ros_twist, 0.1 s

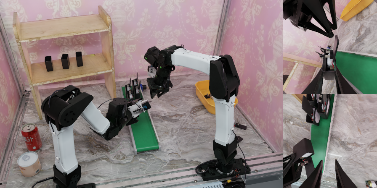R 336 -99 165, 24 15 -96, 16 -98 -11, 31. L 315 2 135, 82 -54 -20, -45 -38 -81, 28. Camera -587 152 852, 80 -16 -58, -20 -98 0

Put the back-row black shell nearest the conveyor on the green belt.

right_twist: {linear: {x: 0.047, y: -0.131, z: -0.023}, angular: {x: -0.07, y: -0.04, z: -0.71}}
right_gripper: {position: 0.031}
left_twist: {linear: {x: 0.041, y: -0.050, z: 0.016}, angular: {x: -0.54, y: 0.22, z: 0.42}}
left_gripper: {position: 0.022}
